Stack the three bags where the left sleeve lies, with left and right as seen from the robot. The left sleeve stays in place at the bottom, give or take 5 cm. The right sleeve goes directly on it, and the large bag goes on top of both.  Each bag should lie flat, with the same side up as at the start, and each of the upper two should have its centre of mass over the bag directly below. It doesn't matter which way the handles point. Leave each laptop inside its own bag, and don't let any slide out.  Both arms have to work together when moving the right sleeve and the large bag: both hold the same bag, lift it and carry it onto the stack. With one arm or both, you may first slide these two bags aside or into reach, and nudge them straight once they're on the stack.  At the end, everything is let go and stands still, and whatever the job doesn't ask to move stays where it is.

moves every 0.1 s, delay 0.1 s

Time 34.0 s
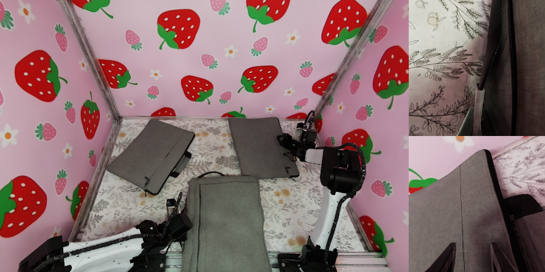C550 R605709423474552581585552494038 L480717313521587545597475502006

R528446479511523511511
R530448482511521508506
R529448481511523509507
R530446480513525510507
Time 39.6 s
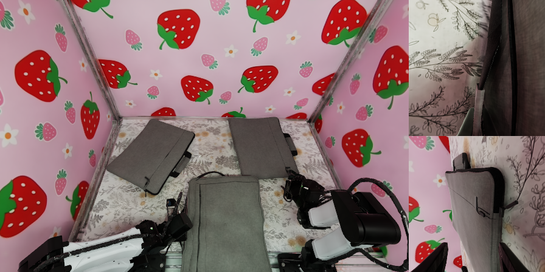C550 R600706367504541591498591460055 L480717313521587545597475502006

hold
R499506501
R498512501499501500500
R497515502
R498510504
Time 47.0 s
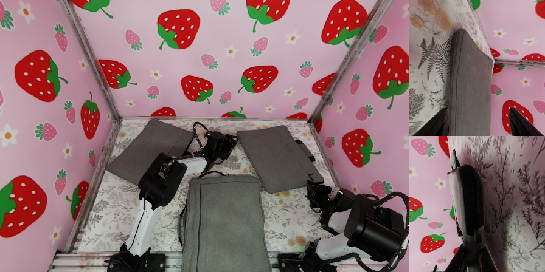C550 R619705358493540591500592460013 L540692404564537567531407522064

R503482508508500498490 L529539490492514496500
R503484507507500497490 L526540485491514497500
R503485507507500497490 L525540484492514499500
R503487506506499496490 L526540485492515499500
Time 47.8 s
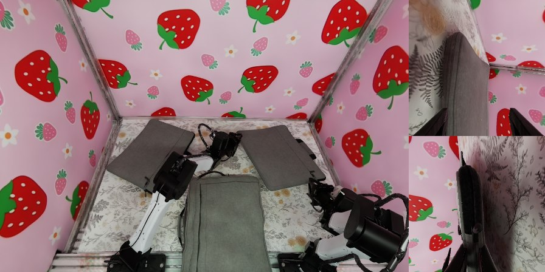C550 R620701359493534594499594466013 L547699414566531568522405521064

R501498502 L520540475491515502500
L520543475491515502500
L520545474491515503500
L521544474491515503500
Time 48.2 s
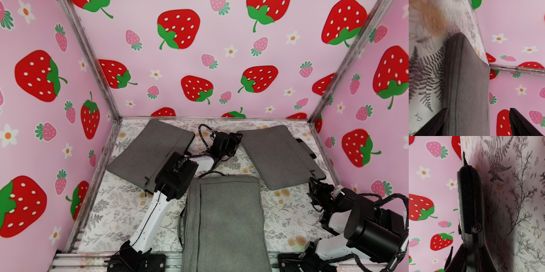C550 R620700359494533594499594467012 L548701415566530569521405521064

L520540473491515503500
L519537472492515503500
L518535471492515503500
L517535471492515503500
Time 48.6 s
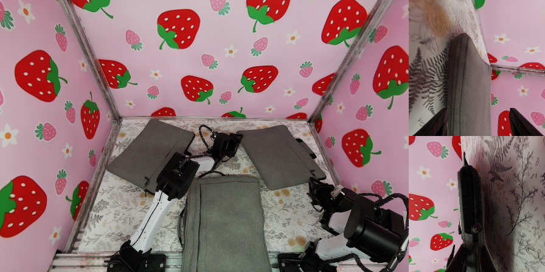C550 R620700359494533594499594467012 L549703415566530569521405521064

L517536471491516503500
L518536470491516503500
L515534473491514503500
L512527476493512503500
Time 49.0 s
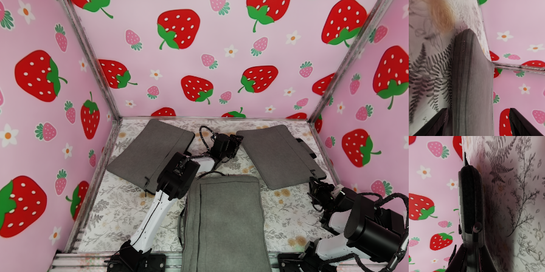C550 R620700360494533594500594467012 L549706414568532566522405523064

L510518480495511502500
L508510485497509501500
L505505490498506500500
L503502494499503500500
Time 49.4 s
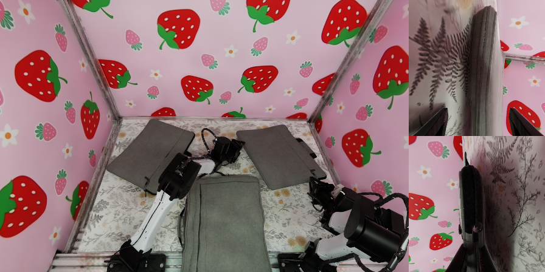C550 R621700360494533594501595467012 L552711410573536559525407525064

L501501497
L500501499
hold
R500502499
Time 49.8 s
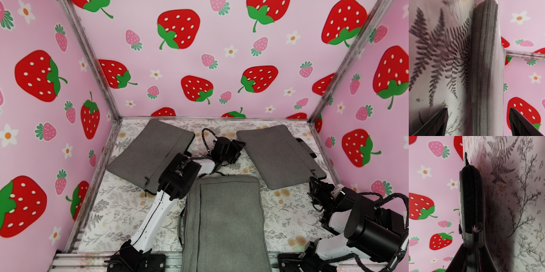C550 R621700360494532594501595468012 L552711409574536557526407525064

R499502499
R499502499 L509502504
L518502509501500499500
R499502499 L525502515
R499502499 L526502517501499498500
R499502499 L522503519500498498500
R500502499 L520503520500498498500
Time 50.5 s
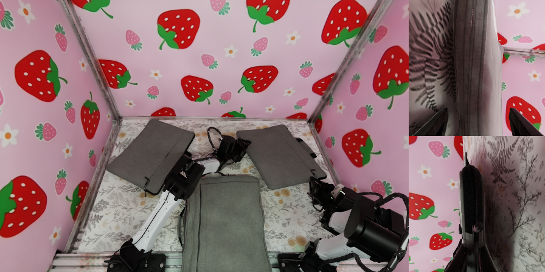C550 R621700360494532594501595468012 L561711412576532556524405521064

R500502499 L517503520500497498500
L515503519499497498500
R499502499 L510503514498497498494
L505502510498497498494
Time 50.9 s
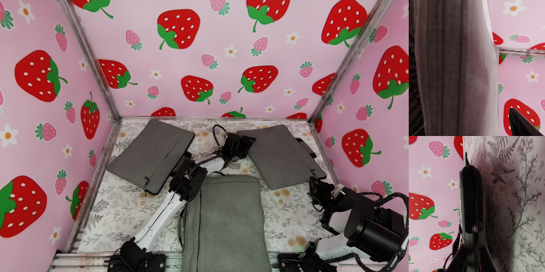C550 R621700360494532594501595468012 L567711417578529556522404519063

L500501507498496497478
L499498506499496495481
L499497506500496493471
L500493506502496492480
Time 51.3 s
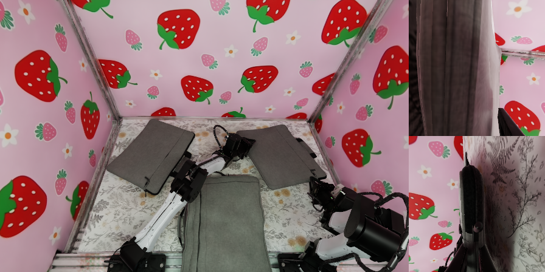C550 R621700360494532594501595468012 L568713418577530556521405522037

L500487506505497492466
L500486505506498495469
L500480505509498496470
L501475505512499497471
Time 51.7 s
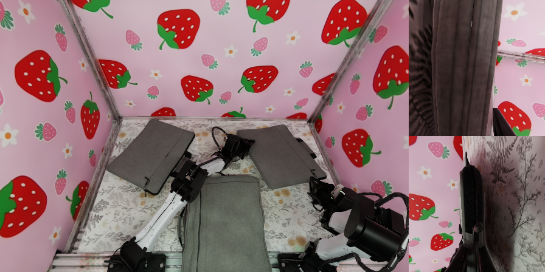C550 R621700360494532594500595468012 L568712418578525557514404523029

R499496499501500499490 L501467505515499498472
R500491499503500499490 L501459505518499498490
R500486499504500499490 L501451505522500498490
R500481499506500499490 L501443504524500499490
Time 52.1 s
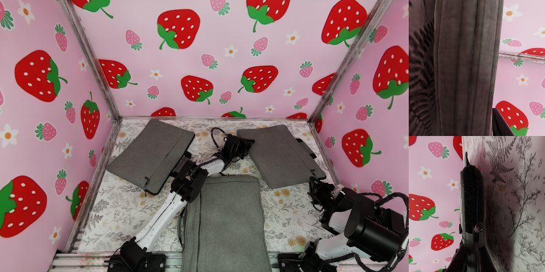C550 R621700360493532594499595468012 L568711418578521558511403520027

R500477499507500499490 L501435504527500499490
R500473500509500498490 L501427505529500500490
R500473502509499498490 L502428506528500500490
R501470503511499498490 L502422506531500500490
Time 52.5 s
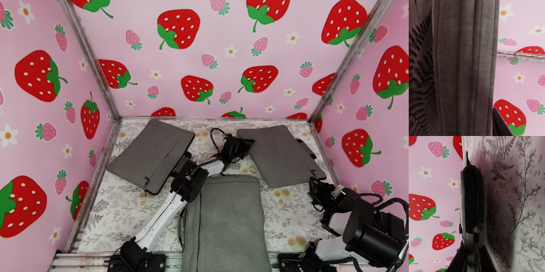C550 R620699359493533594498594467012 L568710418579518559510402517026

R501471503511499497490 L502423506531500500490
R501471503511499497490 L502424506530500500490
R501471504511499496490 L502425506529500500490
R501471504511499496490 L501426506529499499490
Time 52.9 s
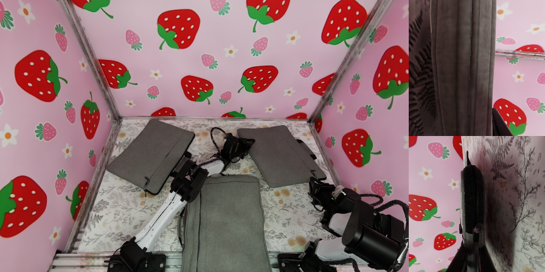C550 R620699359493533594496594467012 L568709418579517559511402515025

R502472504511499496490 L501427506528499499490
R502472504511499495490 L501427506528499499490
R502473505510498495490 L502429506528500499490
R502470506511498495490 L501423506531500499490
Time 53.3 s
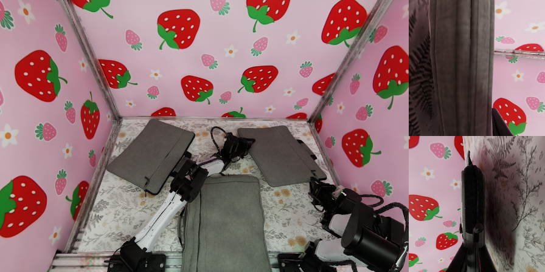C550 R620697358493531595495595469012 L568707418579517559511402514025

R502474506510499495490 L501428506531500498490
R502479506508499495490 L501437505529499499490
R503485505506499495490 L501447505526499499490
R503488505505499495490 L501452504525499499490
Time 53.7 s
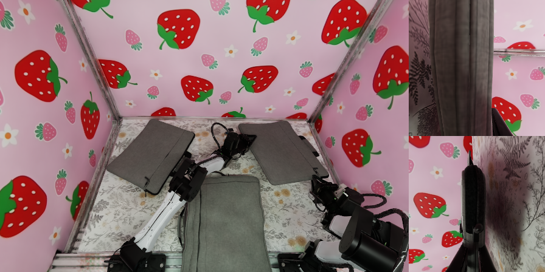C550 R620693359493527596495596473012 L568701418579514559511401509025

R502488505505499495490 L501453504525499499490
R502488505505499495490 L501453504525499499490
R503488505505500495490 L501454504525499499490
R503489505505500495490 L501455504524499499490
R503488505505499495490 L501457504523499498490
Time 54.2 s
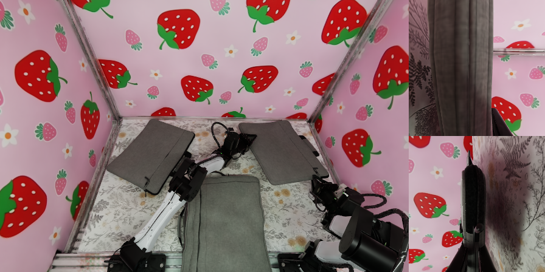C550 R620693359493526596495596473012 L568699419579513559511401507025

R503489505505500495490 L500462503521499498490
R502489505505500496490 L500470502517499499490
R502490504504500497490 L500478501513499499490
R502493503503500498490 L500485501511499500490
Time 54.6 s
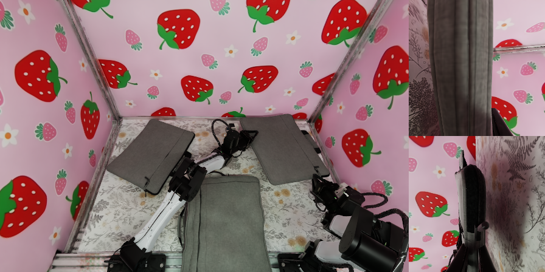C550 R620692359493525597498597475011 L568692420580506560510401496025

R501495503503500498490 L500490500509500500490
R500496502 L500492500508500501490
R500496501 L500493500507500501490
R500495501 L500493499507500501490
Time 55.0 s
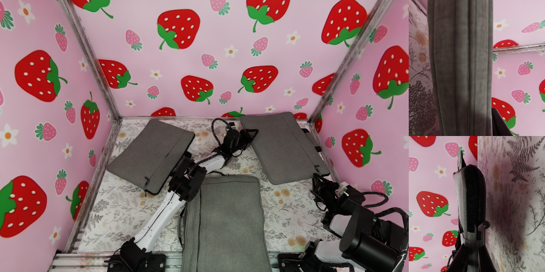C550 R621691360493524597499597476011 L568691420579504561510401494025

R500495501 L500494499507500501490
R500495501 L500494499507500501490
R500495501 L500494500507500501490
R500495501 L500494500507500500490
R500495501 L500494500507500500490
R500495501 L500494499507500500490
R500494501 L500494499506500500490
R500494500 L500494499506500500490
R495482502506498499490 L491485498507498500490
R489471504510496499490 L482476496507497499490
R481465507512494499490 L469471494507494499490
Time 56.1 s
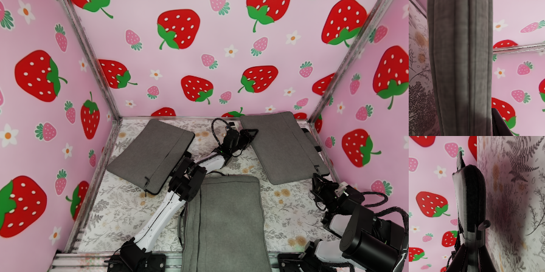C550 R620692360493524597499597476011 L567690420579504561510401493025

R476460509513492499490 L461467493508493498490
R481464507512493499490 L469475494507494498490
R480468508510493499490 L468482493505493497490
R478472509509492499490 L464489492504492497490
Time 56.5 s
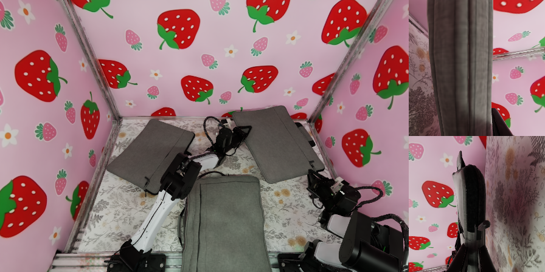C550 R614686362487519597499598481011 L557682418575500566511401488025

R477475510508492500490 L461493492502492498490
R475475512508491500490 L459493492502491498490
R474474513508490500490 L458493492503491498490
R472474515509490499490 L455493491503490497490
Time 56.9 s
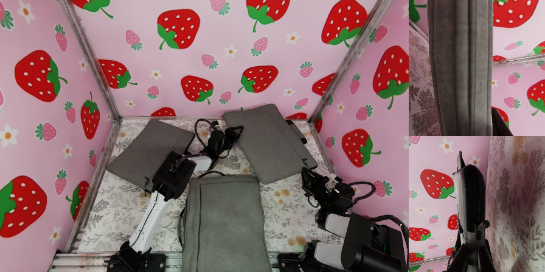C550 R606686363479518596500598481011 L546680415570500572512401489025

R471475516509489499490 L454494491503489498490
R470477517508489500490 L453496491502489498490
R469478516508489500490 L454497490502489498490
R468478517509489500490 L453497490502489498490
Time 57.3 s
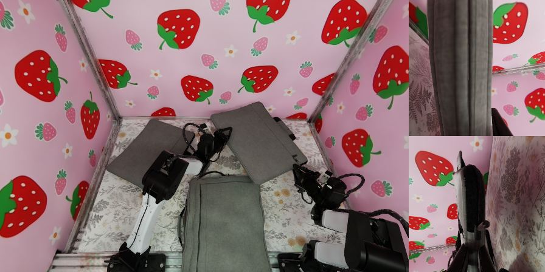C550 R597685367469518593502598482011 L532679412562500579513401489025

R467478517509489500490 L453496490503489498490
R466477518509489500490 L453495490503489498490
R466477518509489500490 L453495489503489498490
R465477518509489501490 L452494488503489498490
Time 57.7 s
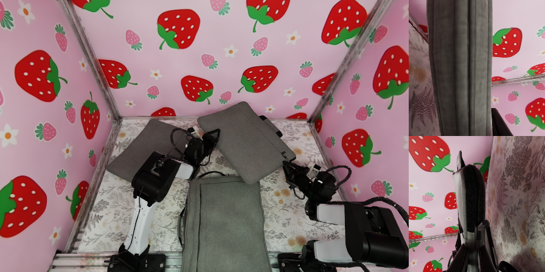C550 R587685371459518590503598482011 L517679409553500585515401491025

R464478517509489501490 L453495488503489498490
R464478517509489501490 L453496488503489498490
R463479517508489501490 L454497488502489498490
R462480517508489501490 L453498488502489498490
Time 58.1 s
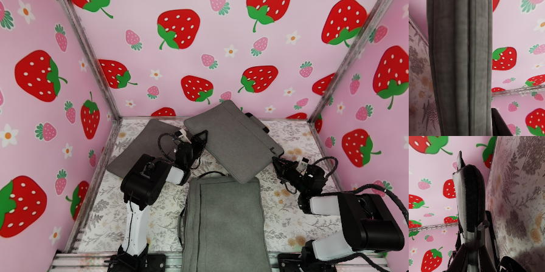C550 R576684376450517585505599484011 L503678406543499590516402491025

R460481518507489501490 L453499487502489498490
R459481518507489501490 L453500487502489498490
R459482517507489502490 L453501487501489498490
R458483517506489502490 L453501487501489498490
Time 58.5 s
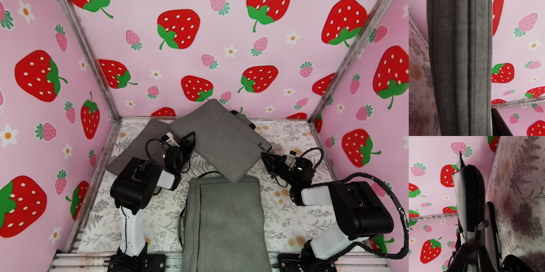C550 R564684381441516579507599485011 L488677402533498594517402492025

R457484517506488502490 L453502486500489498490
R457483517506488502490 L453503486500489498490
R455484516505488502490 L453504486499489498490
R454485516505488502490 L453506486498489498490
